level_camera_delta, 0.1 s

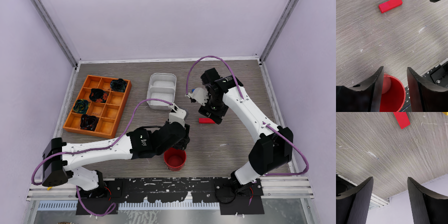R 193 787 411, 0 99 14, 50 -12 86, 53. L 34 763 312, 53 60 60, 83 -24 -50, 36. Camera 952, -3 87 49, 100 4 0

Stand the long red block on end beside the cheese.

R478516529498482480499 L459509470486476515501
